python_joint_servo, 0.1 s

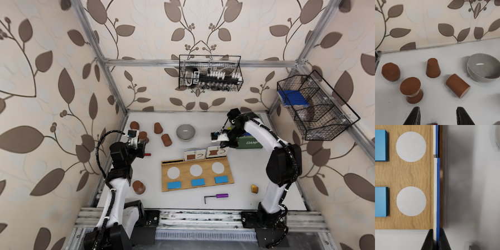R joints 17 109 95 -72 -24 -78, 335 -126 149, -5 41 -91, 99 12 -1, 5. L joints 13 51 30 1 24 9, 324 308 216, 92 -20 -33, -22 -98 0, 38. Camera -124 55 898, 63 1 -77, 1 -100 -1
right.servo_j([0.301, 1.895, 1.651, -1.250, -0.411, -1.362])
right.gripper.move(0.005)
left.servo_j([0.233, 0.890, 0.518, 0.010, 0.425, 0.157])
left.gripper.move(0.038)

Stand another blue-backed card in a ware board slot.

right.servo_j([0.299, 1.938, 1.648, -1.248, -0.413, -1.363])
right.gripper.move(0.000)
left.gripper.move(0.040)
